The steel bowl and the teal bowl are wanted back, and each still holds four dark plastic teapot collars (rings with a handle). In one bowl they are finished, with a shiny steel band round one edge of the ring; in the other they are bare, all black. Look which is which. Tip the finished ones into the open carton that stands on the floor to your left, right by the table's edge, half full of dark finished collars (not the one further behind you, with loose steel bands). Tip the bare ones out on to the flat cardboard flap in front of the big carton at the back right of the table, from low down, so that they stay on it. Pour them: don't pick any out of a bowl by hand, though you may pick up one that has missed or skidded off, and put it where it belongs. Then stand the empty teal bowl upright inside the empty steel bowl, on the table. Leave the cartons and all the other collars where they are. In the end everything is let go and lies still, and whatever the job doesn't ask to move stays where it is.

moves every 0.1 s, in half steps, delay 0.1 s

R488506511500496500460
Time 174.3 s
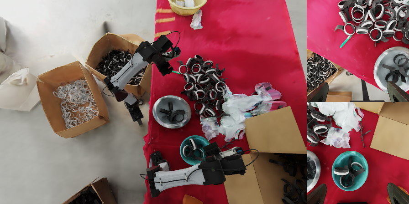C573 R579698242542589520542501409092 L520698368541588521543501410092

R474514521499494502460
R450526538498486499478
R429528550498480493500
R414534558494470485500
R408538556490464478500
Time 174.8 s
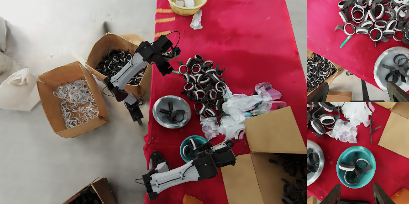C573 R570704250538590523553500415050 L520698368541588521543501410092

R419540547488458473500
R431538538486456466500
R440536535485452463500
R441536533485446462500
R441534533483444461500
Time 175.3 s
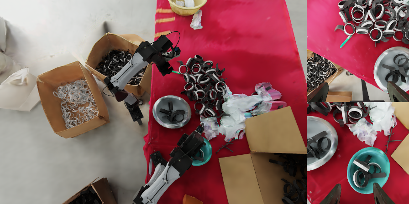C573 R552714262543584533579482441050 L520698368541588521543501410092

R439534533481442460500
R439532533481442460500
R441532531481442460500
R442532529481444460500
R442534529480444460500
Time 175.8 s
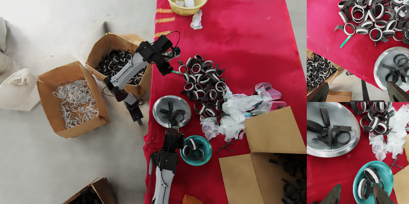C573 R535722270543578546590459485050 L520698368541588521543501410092

R443536526478444459500
R445538526478446457500
R450546526474446456500
R452552524475446454500
R455568523474444451500
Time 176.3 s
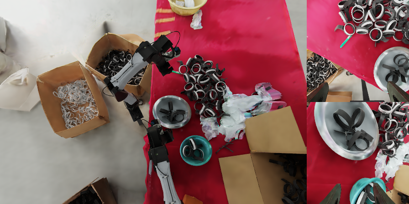C573 R521732276540576551575441529050 L520698368541588521543501410092

R453582521472444451500
R469586517476454456500
R482580517485464463500
R491552522498478474500
R491528529507486485500
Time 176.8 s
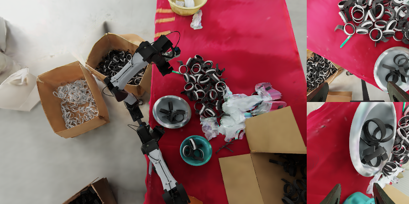C573 R512750282542574552546433558050 L520698368541588521543501410092

R495510522508492490500
R499502508502494492500
R502500501500496494500
hold
hold
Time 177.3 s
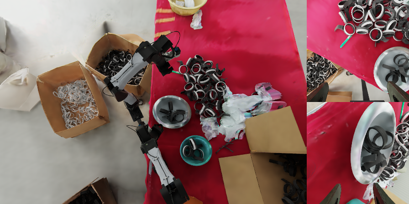C573 R511752285542571556541430559050 L520698368541588521543501410092

R495502503
R489504503501496496500
R486510504
R491514503499500497500
R503520505499504497500
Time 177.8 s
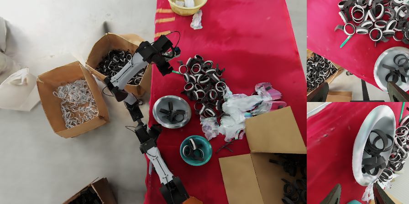C573 R509753285542571557538430560050 L520698368541588521543501410092

R512522508500508500500
R520526511500508500500
R525528512498508499500
R527534515494504498500
R524538516494502498500
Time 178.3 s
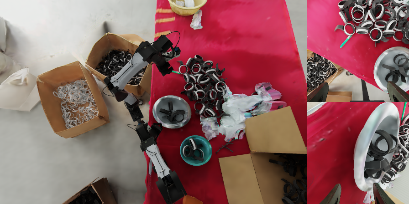C573 R511758288544570556539429558050 L520698368541588521543501410092

R522540518492498499500
R522542518492496499500
R518540521492496499500
R515540520492496499500
R511534518493494502500
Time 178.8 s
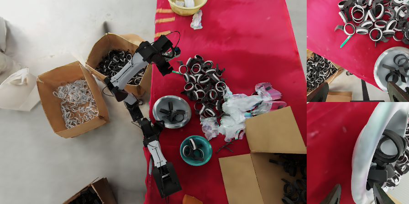C573 R516764294545569556539428557050 L520698368541588521543501410092

R511528518495494503500
R505520516497494503500
R501514517499494504500
R499510510499496504500
R499508504
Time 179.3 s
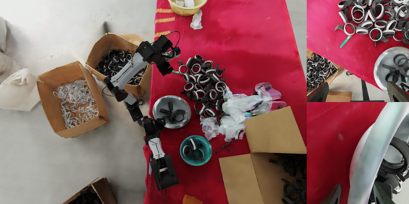C573 R517768298544569558538428558050 L520698368541588521543501410092

R500508500
R500506500
R500506500
R500506500
R500506500
